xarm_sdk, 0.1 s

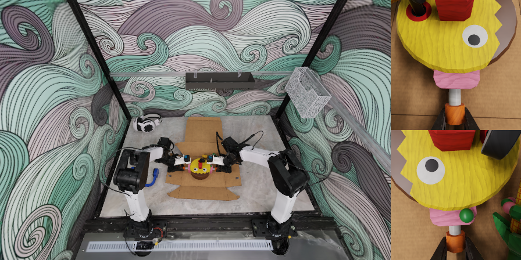R 299 -64 30, 3 46 -89, 100 -9 -1, 19. L 308 143 23, -2 -61 -79, -100 2 1, 18. Camera -128 62 890, 65 0 -76, -1 -100 -1
right.set_servo_cartesian([299.2, -64.3, 29.5, -179.1, -27.3, 84.6])
right.set_gripper_position(181)
left.set_servo_cartesian([308.2, 142.8, 22.8, 179.3, -37.4, -90.5])
left.set_gripper_position(175)

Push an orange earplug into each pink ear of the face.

right.set_servo_cartesian([300.9, -55.7, 30.5, -179.8, -27.1, 84.9])
right.set_gripper_position(0)
left.set_servo_cartesian([309.2, 132.6, 23.8, 180.0, -37.3, -91.6])
left.set_gripper_position(0)
